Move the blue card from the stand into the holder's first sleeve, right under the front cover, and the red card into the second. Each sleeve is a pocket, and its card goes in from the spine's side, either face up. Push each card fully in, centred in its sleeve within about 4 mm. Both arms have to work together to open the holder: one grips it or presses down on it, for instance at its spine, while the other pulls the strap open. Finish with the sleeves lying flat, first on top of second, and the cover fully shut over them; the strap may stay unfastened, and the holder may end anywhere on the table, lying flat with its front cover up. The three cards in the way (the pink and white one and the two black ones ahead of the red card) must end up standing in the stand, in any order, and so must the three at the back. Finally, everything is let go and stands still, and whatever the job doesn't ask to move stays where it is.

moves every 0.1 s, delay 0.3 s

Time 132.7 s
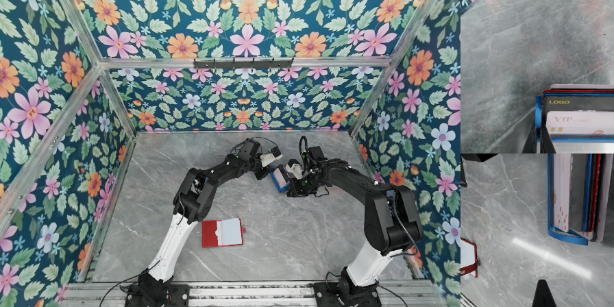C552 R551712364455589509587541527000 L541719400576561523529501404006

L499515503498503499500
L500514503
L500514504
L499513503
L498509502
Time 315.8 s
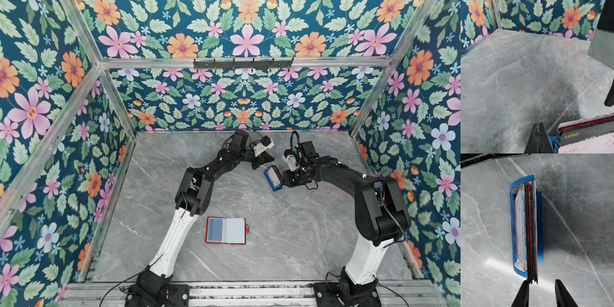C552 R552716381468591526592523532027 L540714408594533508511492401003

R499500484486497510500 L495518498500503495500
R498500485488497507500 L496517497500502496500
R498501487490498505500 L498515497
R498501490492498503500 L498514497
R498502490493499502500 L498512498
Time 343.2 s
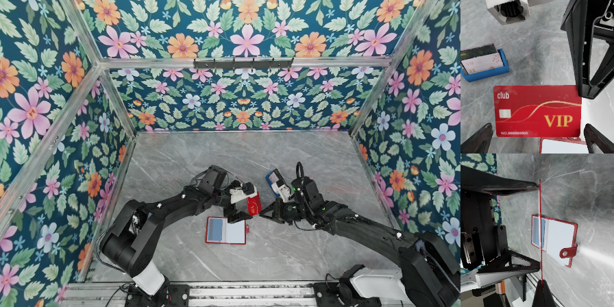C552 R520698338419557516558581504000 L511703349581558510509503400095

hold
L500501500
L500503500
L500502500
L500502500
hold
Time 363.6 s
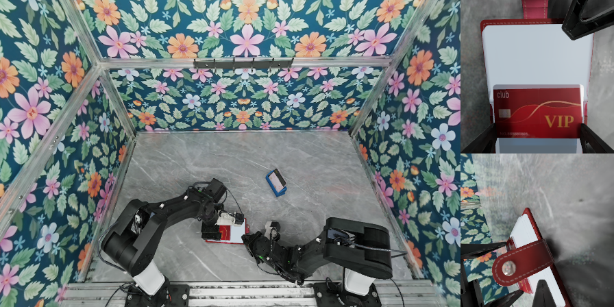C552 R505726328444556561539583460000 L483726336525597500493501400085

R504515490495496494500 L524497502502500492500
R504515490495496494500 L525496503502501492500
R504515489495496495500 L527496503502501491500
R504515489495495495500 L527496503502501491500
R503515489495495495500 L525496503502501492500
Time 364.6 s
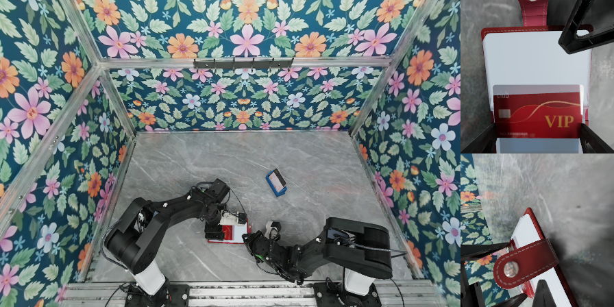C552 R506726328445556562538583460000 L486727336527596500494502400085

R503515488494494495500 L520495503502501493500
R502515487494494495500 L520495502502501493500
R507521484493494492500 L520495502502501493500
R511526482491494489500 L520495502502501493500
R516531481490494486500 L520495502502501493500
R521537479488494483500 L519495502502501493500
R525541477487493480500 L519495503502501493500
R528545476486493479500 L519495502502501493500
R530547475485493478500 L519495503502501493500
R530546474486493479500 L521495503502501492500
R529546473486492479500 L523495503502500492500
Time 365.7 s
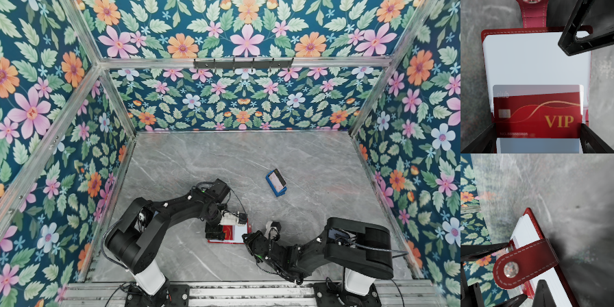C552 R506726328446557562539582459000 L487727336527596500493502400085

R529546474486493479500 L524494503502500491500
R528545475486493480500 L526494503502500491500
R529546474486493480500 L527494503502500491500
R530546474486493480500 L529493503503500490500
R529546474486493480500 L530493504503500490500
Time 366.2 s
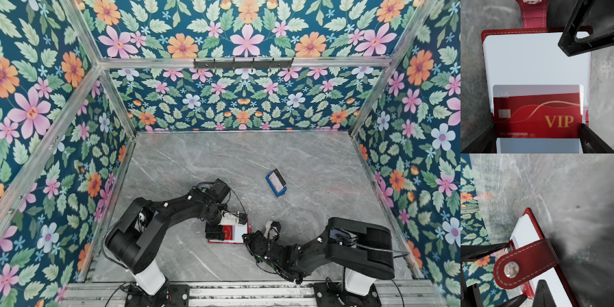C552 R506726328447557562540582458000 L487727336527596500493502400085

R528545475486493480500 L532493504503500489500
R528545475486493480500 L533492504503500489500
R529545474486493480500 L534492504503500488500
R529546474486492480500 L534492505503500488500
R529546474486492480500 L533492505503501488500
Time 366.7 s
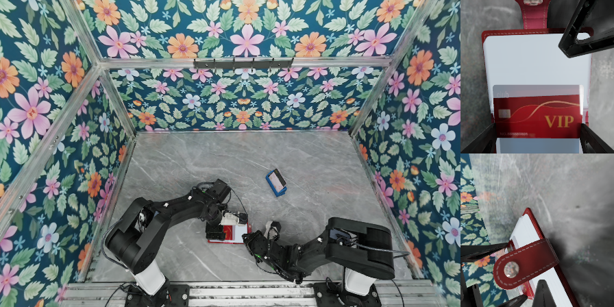C552 R506726328447558562540582458000 L487727336527596500494502400085

R528545474486492480500 L533492505503501488500
R527545474486492480500 L533492505503501488500
R527545474486492480500 L532492505503501488500
R528545474486492480500 L532491505503501488500
R529546474486492480500 L529491505503501489500
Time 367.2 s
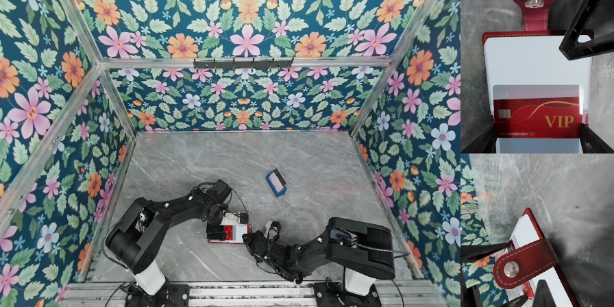C552 R506726328447558562540582458000 L488727336527596500495502400085

R528546474486492480500 L521490506504500492500
R528545474487492480500 L517490507504500493500
R527545474487492480500 L515491507504501494500
R528545474486492480500 L514491507504501494500
R527545475487492480500 L513491507504501494500
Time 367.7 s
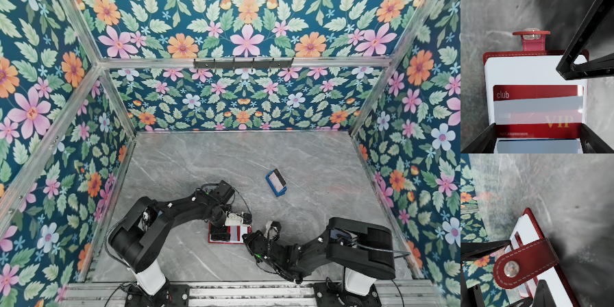C552 R506726328447558562540582458000 L492727335532595500495501400085

R528545474487492480500 L513491507504501494500
R528545474486492480500 L512491507504502494500
R525541478488494482500 L509493505503501496500
R523536481490495484500 L506496504502501497500
R521532483491496485500 L502497502501501498500
R519528487493497487500 L499499500500500500500
R517523490494498489500 L499499500500500500514
R514519493496499490500 L499500500500500500512
R513518492496499491500 L496492500500501500508
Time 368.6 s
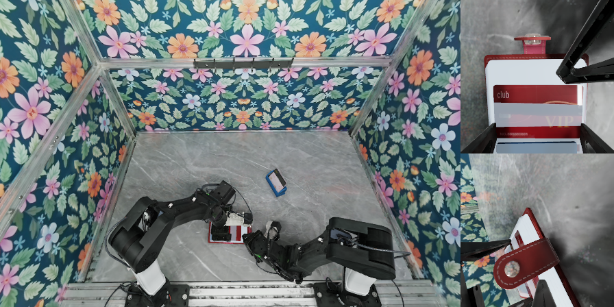C552 R506726328447558562540582458000 L493727335532595500496501400085

R513518492496499491500 L480491500501499507500
R513518492496499491500 L473494499497481514471
R513518493496499491500 L472496499494465519471
R513518493496499491500 L472504499489447524484
R513518493496499491500 L471511500486436527500
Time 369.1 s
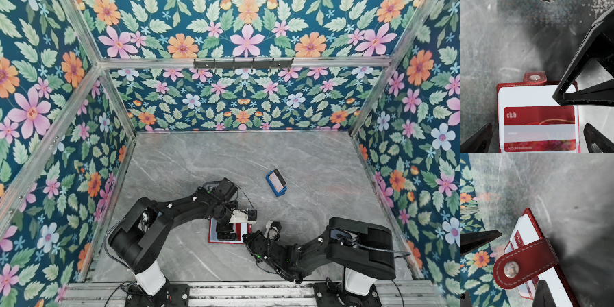C552 R506726328447558562540581458000 L500720336544590498496500400083

R513518493496498491500 L469514503484428529500
R513518492496498491500 L466518505484423531500
R512518492496498491500 L464521504483421533500
R512518492496498491500 L462520503483421533500
R512518492496498491500 L459520503486429532500
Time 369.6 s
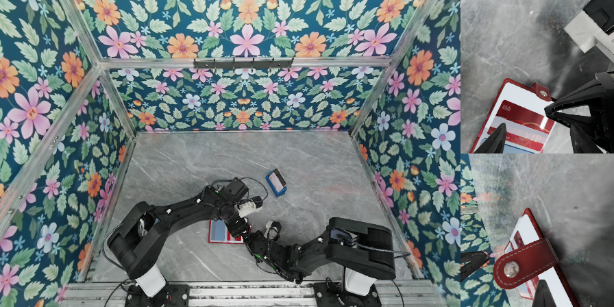C552 R506726328447558562540582458000 L506716335535594503556482419067

R512518492496498491500 L457520502489438531500
R512518492496498491500 L456524500494458528529
R512518492496498491500 L456527500498474526529
R512518492496498491500 L459524501501486524516
R512518492496498491500 L462520503503493522500
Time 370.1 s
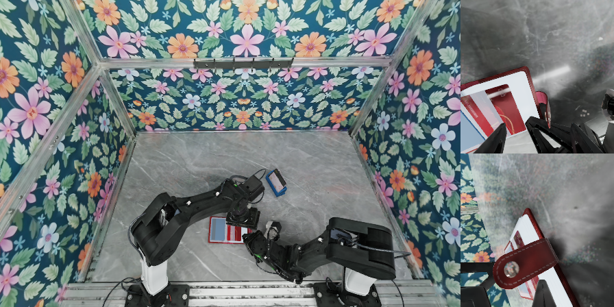C552 R506726328447558562540582458000 L509719335519598497597480485079

R512518492496498491500 L465517504504496521500
R513518492496498491500 L466514506505498520500
R512518492496498491500 L465514506505499520500
R512518492496498491500 L462514506505499520500
R512518492496498491500 L460513507505499520500
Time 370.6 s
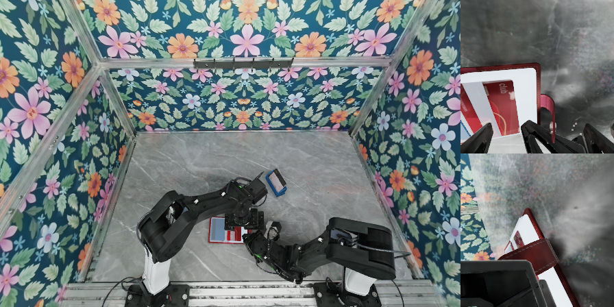C552 R506726328447558562540582458000 L509722334517598494599483496095

R512518492496498491500 L460513507505499520500
R512518492496498491500 L460513507505499520500
R512518492496498491500 L460513507505499520500
R512518492496498491500 L462512507505499519500
R512518492496498491500 L464511505505500518500
R512518492496498491500 L466510504504500517500
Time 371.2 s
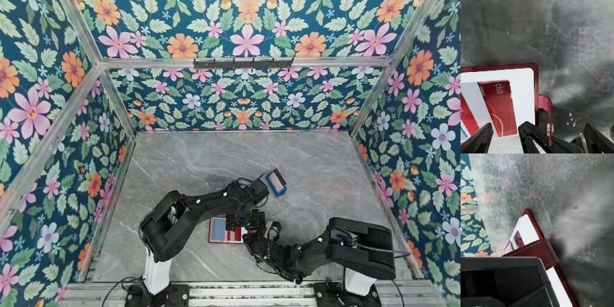C552 R506726328447558562540581458000 L509723334515599495599485497095

R512518492495498491500 L468510503504501516500
R512518492495498491500 L477506501503501512500
R512518492495498491500 L490500503504501505500
R512518492495498491500 L496498505504500502500
R512518492495498491500 L500498505503500500500
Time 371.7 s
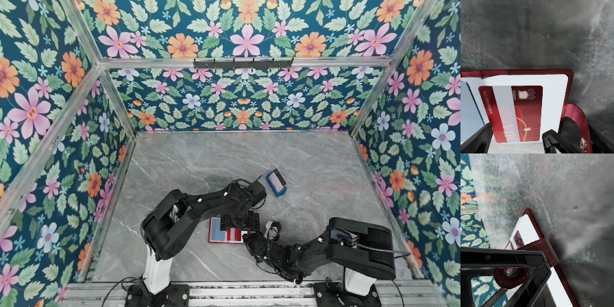C552 R506726328447558562540581458000 L501726334501600496600499497095

R512518492495498491500 L502497505
R512518492495498491500 L504497504
R513518492495498492500 L505497503
R512518492495498492500 L505497503
R512518492495498492500 L505497503
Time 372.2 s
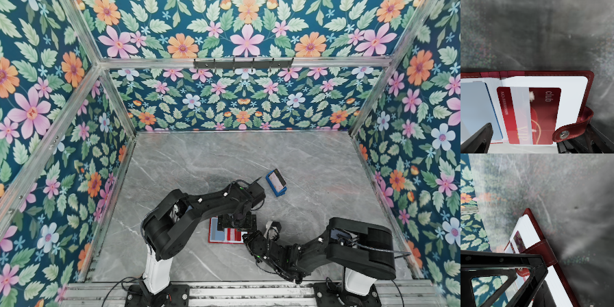C552 R506726328448558562540581458000 L499726334497600497600503496095

R512518492495498492500 L505497503
R512518492495498492500 L505497503
R513518492495498492500 L505497503
R512518492495498492500 L505497502
R513518492495498492500 L504497502
R512518492496498492500 L504497502
R512518492495498492500 L503497501
R513518492495498492500 L503497501
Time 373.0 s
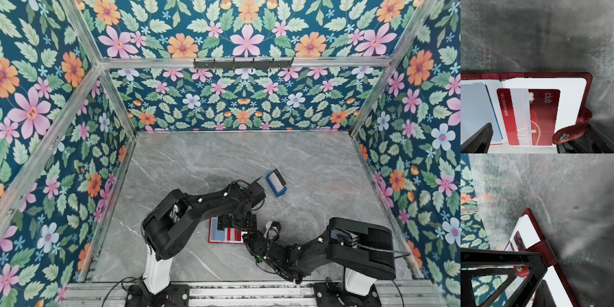C552 R506726328448558562540581458000 L499726335498600498600502496095

R512518492495498492500 L502498500
R512518492495498492500 L502498500
R512518492495498492500
R512518492496498492500
R513518492495498492500
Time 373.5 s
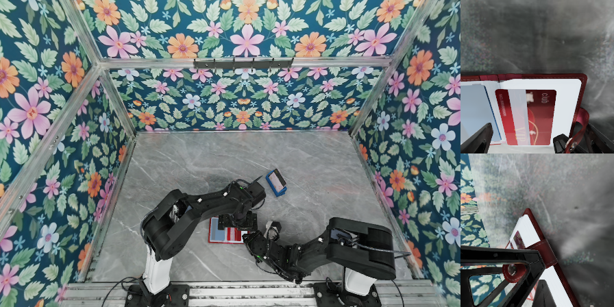C552 R506726328448558562540581458000 L500725335499600499600501496095

R513518492495498492500
R512518492496498492500
R512518492495498492500
R513518492495498492500
R513518492495498492500
R512518492495498492500 L499504500
R512518492496498492500 L499507500
R513518492496498492500 L499507500
R513518492495498492500 L499509500
R512518492495498492500 L498512499
R513518492495498492500 L498512499
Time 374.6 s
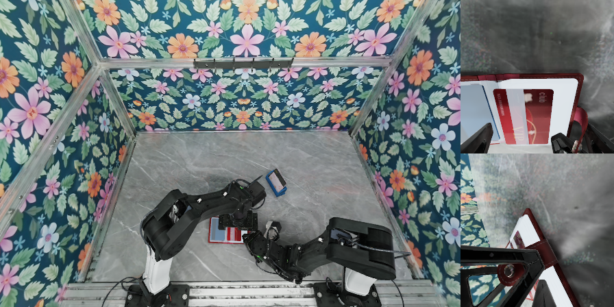C552 R506726328448558562540581458000 L500725335500600499600500496095

R512518492496498492500 L497512497
R512518492496498492500 L496512496
R512518492495498492500 L495512496498500503500
R513518492495498492500 L494512496498500503500
R513518492495498492500 L494512496498500503500
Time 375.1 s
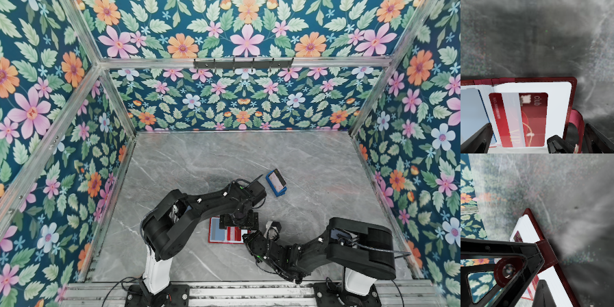C552 R506726328448558562540581458000 L501725336501600500600499496095

R512518492496498492500 L495512496498500503500
R513518492495498492500 L496509497
R512518492495498492500 L497506498
R513518492495498492500 L496503498
R512518492495498492500 L496502499
R512518492495498492500 L497501499
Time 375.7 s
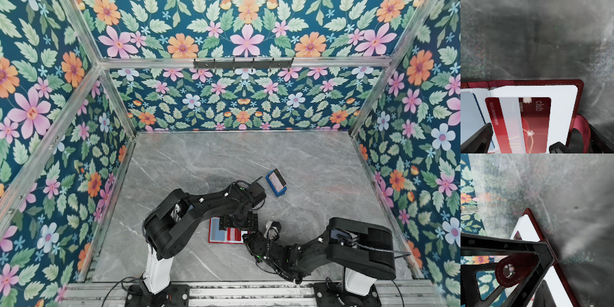C552 R506726328448558562540581458000 L501728336501600499600499497095

R512518492495498492500 L497500499
R513518492496498492500 L498500499
R513518492496498492500 L497500499
R513518492495498492500 L497500499
R512518492495498492500 L498500499
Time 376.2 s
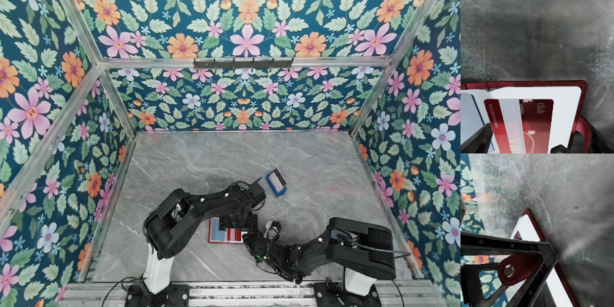C552 R506726328448558562540581458000 L500728335499600499600501497095

R512518492495498492500 L498499499
R513518492495498491500 L498499500
R512518492495498492500 L498499500
R513518492496498492500
R512518492496498492500
R513518492495498492500
R512518492495498492500
R512518492496498492500
R513518492496498492500
R512518492495498492500
R512518492496498492500
R512518492496498492500
R513518492495498491500
R512518492495498492500
R513518492496498492500 L501500500500500500493
R512518492496498492500 L503500500500500500493
R513518492495498491500 L504500500500500500486
R513518492495498491500 L505500499500500500486
R512518492495498492500 L506500500500500500486
R512518492495498492500 L506500500500500500486
R512518492496498492500 L506501500500500500486
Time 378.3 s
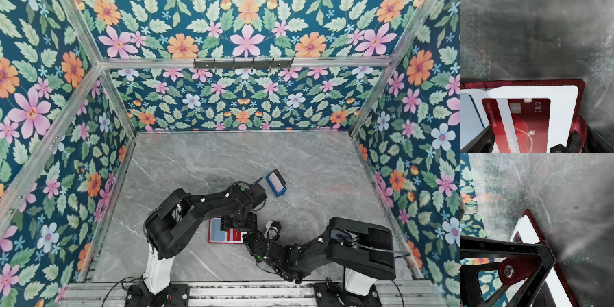C552 R506726328448558562540581458000 L501728335499600499600501496086

R512518492495498492500 L505501500500500499493
R512518492495498492500 L504501500500500499486
R511516492496498493500 L504501500500500499493
R511517492496498492500 L504501500500500499493
R511517492496498492500 L504501500500500499493
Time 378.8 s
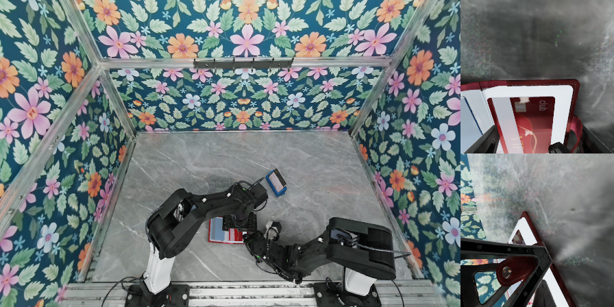C552 R506726329448559562541581458000 L502728335498600499600502497079

R511518491495497492500 L504501501
R511518491495497492500 L504501501
R511518491495497492500 L504501501
R511518491495497492500 L503501501
R511518491495497492500 L503501501
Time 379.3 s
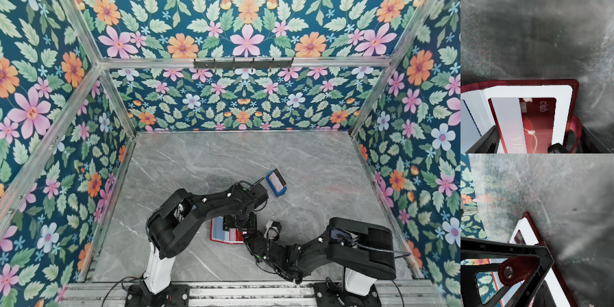C552 R506726329448558563540581458000 L502728335498600499600502497077

R511518491495497492500 L502501501500500499490
R511518491495497492500 L502501501
R511518491495497492500 L502501501500500499486
R511518491495497492500 L501501501500500499486
R511518491495497492500 L501501500500500499486
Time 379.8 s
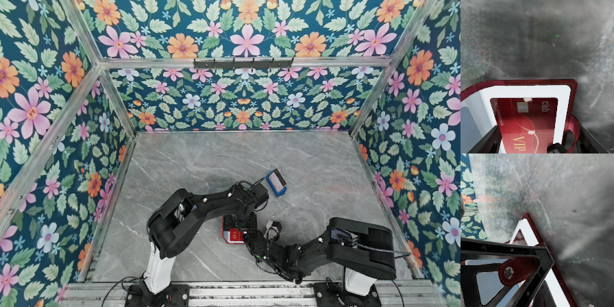C552 R506726329449558563540581458000 L502728335498600499600502497073

R511518491495497492500 L500501500501500499486
R511518491495497492500 L500501500501500500486
R511518491495497492500 L499501500501500500486
R511518491495497492500 L499501500501500500493
R511518491495497492500 L499501500501500500515
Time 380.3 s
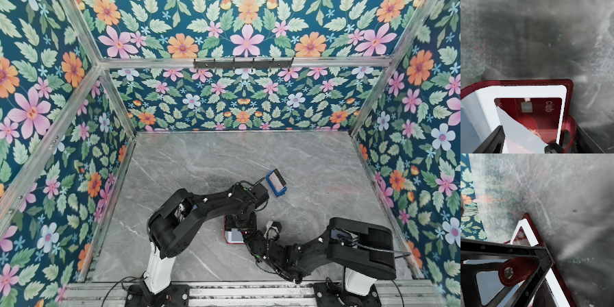C552 R506726329449558563540581458000 L503728335499600498600501497068

R511518491495497492500 L499501500501500500514
R511518491495497492500 L500500501500500500510
R511518491495497492500 L502498500
R511518491495497492500 L502498500
R511518491495497492500 L502498500
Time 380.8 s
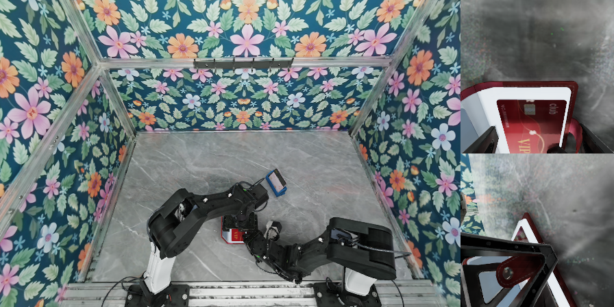C552 R506726329449558563540581458000 L502729335498600499600502497081

R511518491495497492500 L502498500
R511518491495497492500 L502498500
R511518491495497492500 L501491500
R511518491495497492500 L501483500
R511518491495497492500 L500473499
R511518491495497492500 L499466499
R511518491495497492500 L499470499
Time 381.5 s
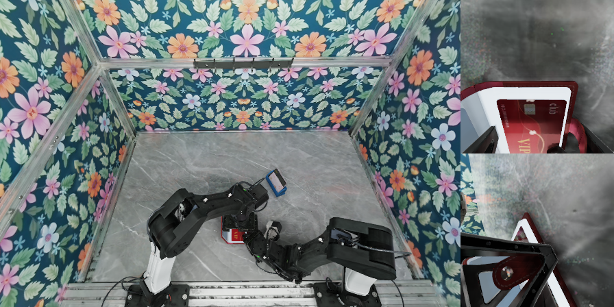C552 R506726329449558563540581458000 L502728335498600499600502497081

R511518491495497492500 L500475500
R511518491495497492500 L500483500
R511518491495497492500 L501487501
R511518491495497492500 L502487502502500497500
R511518491495497492500 L503487502502500497500
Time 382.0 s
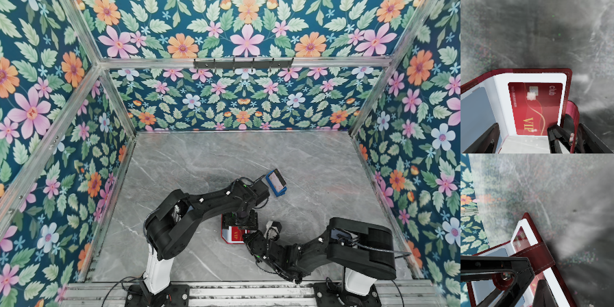C552 R506726329449558563540581458000 L501723335496600497600503497081

R511518491495497492500 L503488502502500497500
R511518491495497492500 L503492502
R511518491495497492500 L502496501
R511518491495497492500
R511518491495497492500
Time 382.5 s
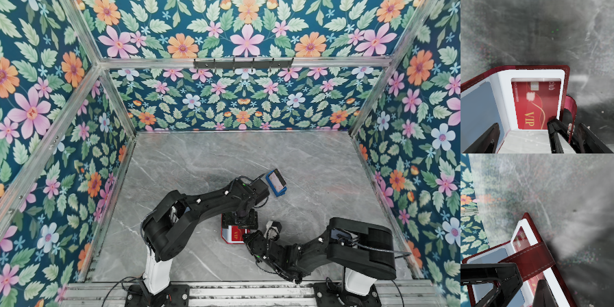C552 R506726329449558563540581458000 L502720335498600499600501497081

R511518491495497492500
R510511491496496495500 L499486500500500500460
R508504491498494498500 L497472500500500500460
R507497492499493501500 L491462498500500498460
R504490493500492503500 L484459494500500496460
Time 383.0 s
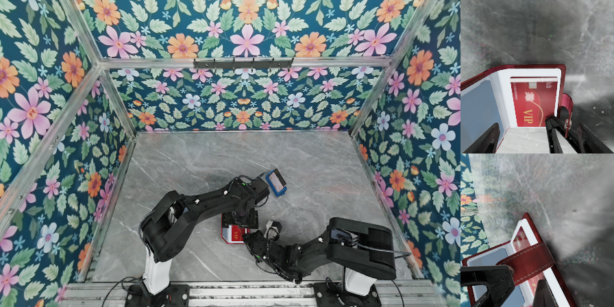C552 R506726329449558563540581458000 L502719335499600499600501497064

R501486494501488505500 L469472490498500487466
R499482496501485506500 L458486488497500479489
R497478498501475508500 L453501487496500473500
R495475500501467509500 L462505490498501468500
R494475498501461509500 L480512495501503461500
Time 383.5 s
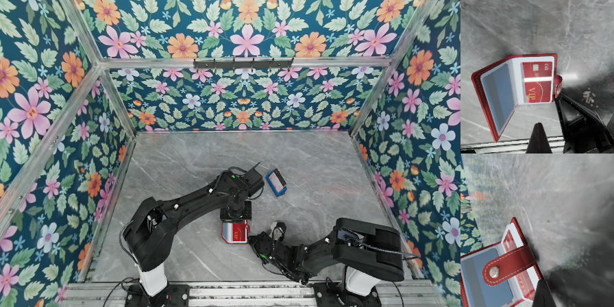C552 R513729327448563558547578458000 L494705333511599500599489499000

R491476494502458509500 L490518498502505457500
R485476490504465510500 L501521501503506458500
R482476489506474510500 L508518505505507459500
R479481492507483510500 L515508507507508469500
R480485496506488510500 L516502507507507479500
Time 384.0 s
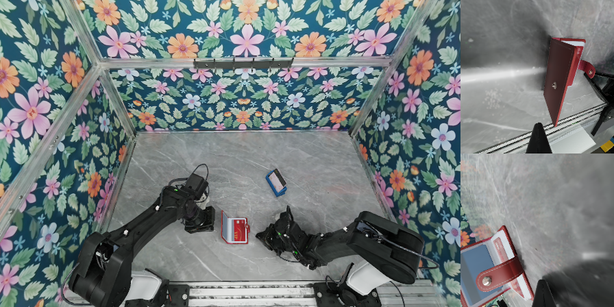C552 R520729329434567534558575466000 L476711328549587497587452509000

R481489501506492509500 L524499506506506484500
R483494502506494508500 L529502502504504485500
R486493502505495507500 L533505499501503487500
R489492501504496506500 L534505499500501489500
R493492500503497504500 L535502502500499491500
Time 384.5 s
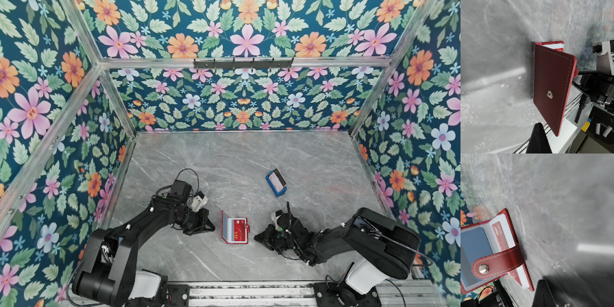C552 R516729327427563527557578475000 L481713330569572499572431500000

R494493499503497503500 L534503503500498493500
R494493499503497503500 L533507503499498495500
R494493499503497503500 L531511504499497497500
R494493499503497503500 L525518504499497498500
R494493499503497503500 L521523505500496499500
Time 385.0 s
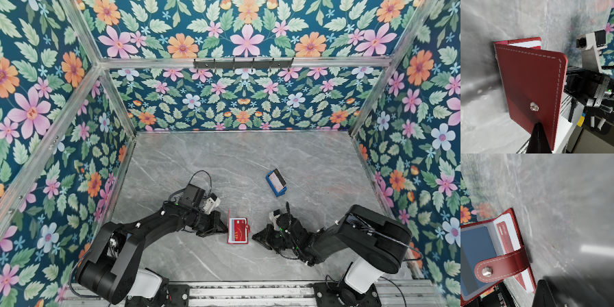C552 R515729328426561528556579476000 L493714329575566497566425498000

R494493499503497503500 L514525505500496499500
R494493499503497503500 L510525505501497499500
R494493499503497503500 L506521505502497499500
R494493499502497503500 L504519504502498499500
R494494499502497503500 L502517502
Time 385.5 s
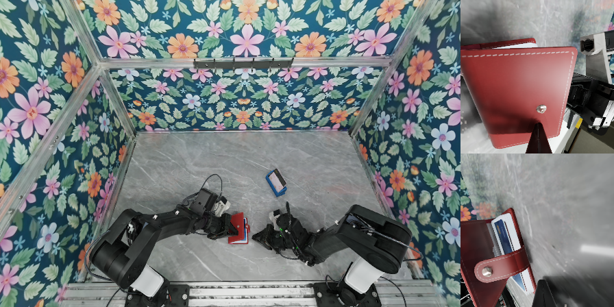C552 R515729328426561528556579476000 L500721329575566496566425500000

R494493499503497503500 L500514501
R494493499503497503500 L498514499
R494493499503497503500 L497513498
R494493499503497503500 L497513498
R495494499502498503500 L497513498
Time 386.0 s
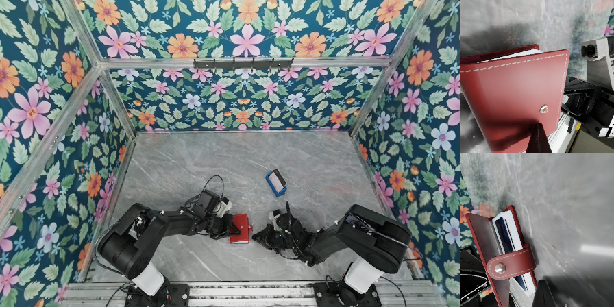C552 R515729328425561528556579476000 L502722330577564497564423499000

R495494499502498503500 L497513498499498502500
R495494500502498503500 L497513498498498503500
R496494500502499502500 L497513497498498503500
R496494500502499502500 L496513497498498503500
R496494500 L496513497498499503500
